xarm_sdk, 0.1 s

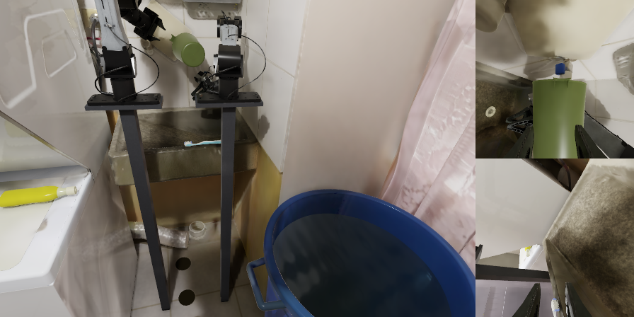R 365 -53 131, -19 93 -32, 51 -19 -84, 27. L 392 70 385, 70 -52 -49, 16 -55 82, 43. Camera -805 -38 550, 83 -16 -54, -17 -99 4
right.set_servo_cartesian([365.5, -53.1, 131.0, -110.8, -26.1, 20.8])
right.set_gripper_position(247)
left.set_servo_cartesian([391.8, 70.0, 384.8, 120.6, -17.5, 43.4])
left.set_gripper_position(395)

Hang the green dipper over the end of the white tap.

right.set_servo_cartesian([365.6, -53.3, 131.0, -110.9, -26.1, 20.9])
right.set_gripper_position(255)
left.set_servo_cartesian([374.8, 71.6, 382.8, 120.8, -18.3, 42.1])
left.set_gripper_position(406)
